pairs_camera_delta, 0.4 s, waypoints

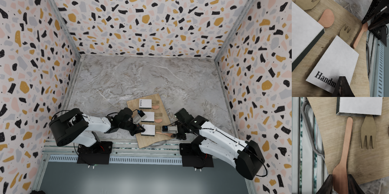R 162 230 938, -43 46 78, -1 -86 50, 25. L -16 204 944, 79 35 50, 37 39 -85, 0. Camera 960, 2 -50 -87

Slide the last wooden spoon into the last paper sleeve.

R: position x=-5 y=+0 z=+0 rotation rx=+0.1 ry=+0.1 rz=-0.2 grip=-15 | L: position x=-4 y=+1 z=+6 rotation rx=+0.0 ry=-2.6 rz=-0.4
